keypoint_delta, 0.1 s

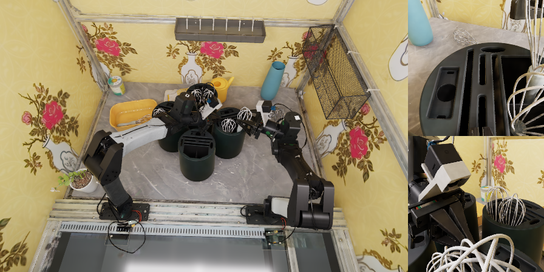R 154 667 507, -89 1 45, 45 6 89, 48. L 64 717 536, 87 40 30, 31 3 -95, 1. Camera 941, 1 85 53, 100 -1 0

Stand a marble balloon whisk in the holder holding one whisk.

R501529502521500542482493464 L500515497495516489492517498
